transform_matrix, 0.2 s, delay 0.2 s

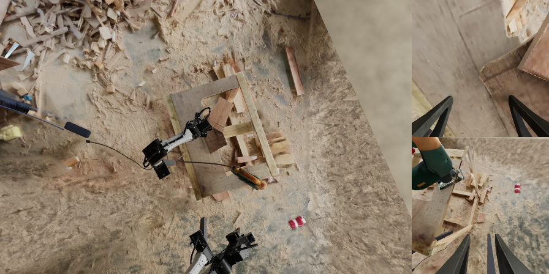R 262 -277 903, 59 11 -80, 5 -99 -10, 40. L 330 369 760, 11 20 -97, 82 -56 -2, 90. Camera 280 156 2164, 6 10 -99, 88 -48 0
right matrix: 0.808 0.053 0.587 0.262 -0.019 -0.993 0.115 -0.277 0.589 -0.104 -0.801 0.903; gripper: 0.040
left matrix: 0.555 0.825 0.109 0.330 0.802 -0.565 0.196 0.369 0.223 -0.021 -0.975 0.760; gripper: 0.090

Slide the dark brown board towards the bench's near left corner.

right matrix: 0.807 0.054 0.588 0.262 -0.017 -0.993 0.115 -0.277 0.590 -0.103 -0.801 0.903
left matrix: 0.859 0.506 0.074 0.331 0.496 -0.860 0.118 0.384 0.123 -0.064 -0.990 0.744
